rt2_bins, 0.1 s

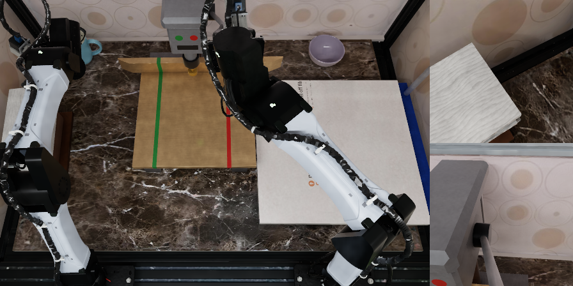R 460 -38 412, 96 9 -27, 9 -100 0, 32. L 484 437 216, 29 70 -65, 89 -44 -8, 91. Camera -6 -15 942, 39 1 -92, 0 -100 -1

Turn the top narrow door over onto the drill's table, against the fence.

0 128 128 128 128 128 128 255 127 128 128 127 129 128 1
